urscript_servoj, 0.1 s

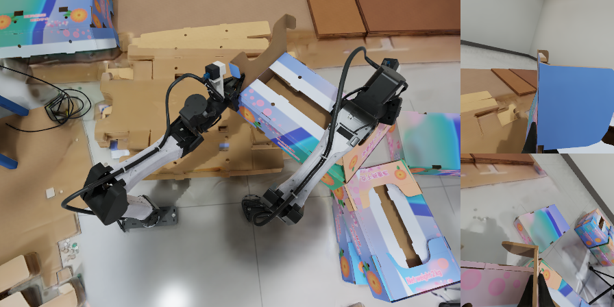R joints -46 71 101 -62 19 -27, 180 -495 431, 33 -81 -49, -61 -58 54, 3. L joints -48 82 62 28 -3 -18, 323 -118 395, 70 -70 14, -70 -64 31, 3. Camera -151 -29 1017, 36 -6 -93, -8 -100 3
servoj([-0.8056, 1.2391, 1.7666, -1.0784, 0.3314, -0.4728]) # right
rq_move(247) # right
servoj([-0.8453, 1.4324, 1.0735, 0.4932, -0.0597, -0.3081]) # left
rq_move(246) # left

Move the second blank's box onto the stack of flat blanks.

servoj([-0.7410, 1.2541, 1.7586, -1.1098, 0.3836, -0.4166]) # right
rq_move(255) # right
servoj([-0.8274, 1.4011, 1.0224, 0.4880, -0.0600, -0.3054]) # left
rq_move(255) # left
